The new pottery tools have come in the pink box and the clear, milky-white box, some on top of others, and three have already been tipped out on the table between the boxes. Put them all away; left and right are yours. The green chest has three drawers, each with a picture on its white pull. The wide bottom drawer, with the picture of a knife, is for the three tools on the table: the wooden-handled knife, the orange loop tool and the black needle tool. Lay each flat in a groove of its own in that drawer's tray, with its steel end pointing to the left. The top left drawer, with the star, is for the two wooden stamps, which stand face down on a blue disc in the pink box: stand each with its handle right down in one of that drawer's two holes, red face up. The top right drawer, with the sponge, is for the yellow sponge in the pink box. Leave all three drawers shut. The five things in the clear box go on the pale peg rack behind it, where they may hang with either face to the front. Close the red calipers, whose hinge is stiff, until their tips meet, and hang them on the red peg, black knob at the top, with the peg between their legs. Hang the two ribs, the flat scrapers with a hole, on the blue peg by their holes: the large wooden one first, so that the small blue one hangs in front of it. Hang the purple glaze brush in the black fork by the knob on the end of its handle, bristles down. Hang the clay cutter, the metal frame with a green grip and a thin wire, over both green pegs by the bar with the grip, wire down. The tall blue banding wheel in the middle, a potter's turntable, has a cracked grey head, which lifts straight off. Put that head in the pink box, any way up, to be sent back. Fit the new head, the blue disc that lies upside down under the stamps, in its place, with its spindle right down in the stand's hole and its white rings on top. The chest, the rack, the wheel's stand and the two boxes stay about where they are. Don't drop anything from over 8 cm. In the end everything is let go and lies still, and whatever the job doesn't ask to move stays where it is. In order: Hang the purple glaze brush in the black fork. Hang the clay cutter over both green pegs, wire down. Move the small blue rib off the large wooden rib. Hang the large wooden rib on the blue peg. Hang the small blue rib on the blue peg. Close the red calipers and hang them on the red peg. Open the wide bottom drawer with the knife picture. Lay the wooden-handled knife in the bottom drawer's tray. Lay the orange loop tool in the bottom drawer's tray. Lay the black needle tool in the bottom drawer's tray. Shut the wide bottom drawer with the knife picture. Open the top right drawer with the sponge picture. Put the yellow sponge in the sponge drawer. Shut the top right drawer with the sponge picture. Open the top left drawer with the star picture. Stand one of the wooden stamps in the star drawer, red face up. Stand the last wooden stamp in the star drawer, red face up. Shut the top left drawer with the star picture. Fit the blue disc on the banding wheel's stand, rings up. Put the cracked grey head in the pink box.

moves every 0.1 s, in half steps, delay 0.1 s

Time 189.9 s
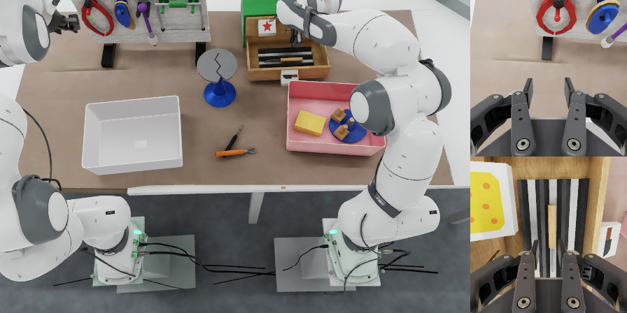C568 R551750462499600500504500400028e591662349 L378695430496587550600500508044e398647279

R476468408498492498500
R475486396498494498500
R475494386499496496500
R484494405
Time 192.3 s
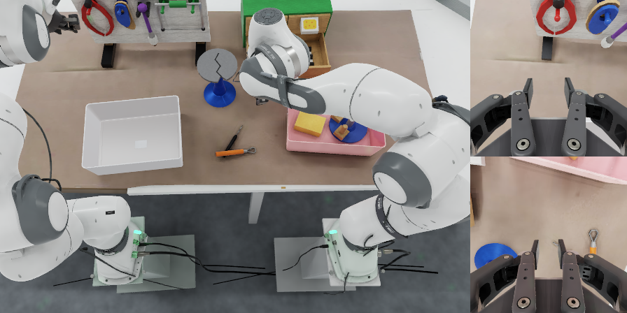C568 R517743398499600496515497401028e589645308 L378695430496587550600500508044e398647279

R492506420508500501500
R493512418508500501500
R488518410508500503500
R498516427508502501500
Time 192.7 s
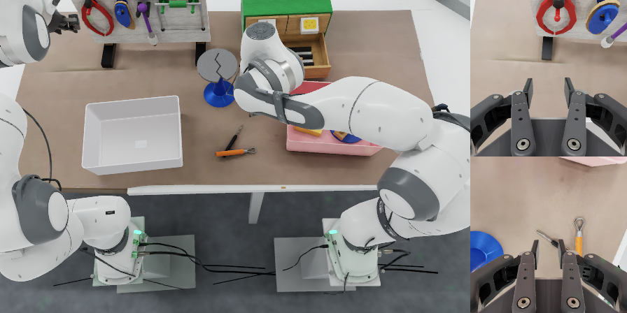C568 R511744387498600496517497401028e589644303 L378695430496587550600500508044e398647279

R500524427507502505507
R499532429505502507507
R496540425505500511507
R502536438505500507500
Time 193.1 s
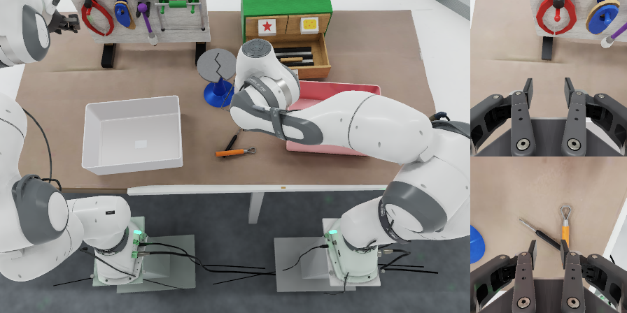C568 R506748377494600495517496401035e590644298 L378695430496587550600500508044e398647279

R507534444507500507505
R511528451507500507505
R512524457507500507505
R515522462507498505500
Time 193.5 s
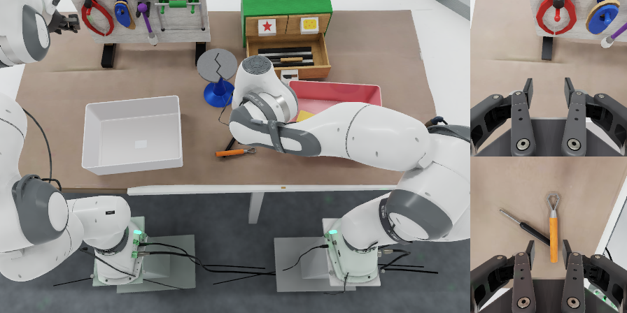C568 R502753369489599494517496401040e590644296 L378695430496587550600500508044e398647279

R517518466508496503500
R518514472508496503500
R519512476508496503500
R521510479508496503500
